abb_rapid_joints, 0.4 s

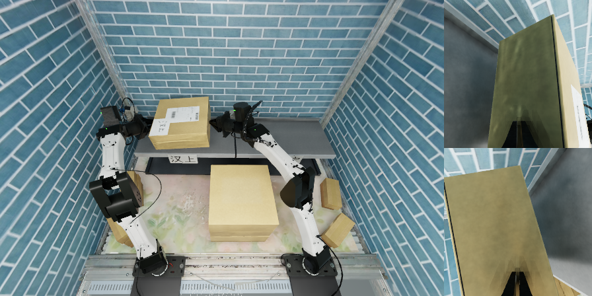R joints 33 134 138 -24 -22 86, 526 104 315, 54 79 -31, -23 -22 -95, 3. L joints 23 113 111 -37 55 -34, 521 367 308, 72 -59 -37, 3 -50 86, 3. Camera -103 70 881, 64 -2 -77, -1 -100 2
T_ROB_R: MoveAbsJ [32.6,133.5,138.3,-23.7,-21.6,85.6], vmax, fine, tool0;
T_ROB_R: g_MoveTo 2.9;
T_ROB_L: MoveAbsJ [22.5,113.0,111.0,-36.9,54.8,-34.3], vmax, fine, tool0;
T_ROB_L: g_MoveTo 3.2;

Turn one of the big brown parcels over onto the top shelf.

T_ROB_R: MoveAbsJ [35.8,132.7,125.4,-8.1,-23.0,82.2], vmax, fine, tool0;
T_ROB_R: g_MoveTo 3.3;
T_ROB_L: MoveAbsJ [19.4,115.3,105.6,-33.9,60.8,-24.2], vmax, fine, tool0;
T_ROB_L: g_MoveTo 3.6;
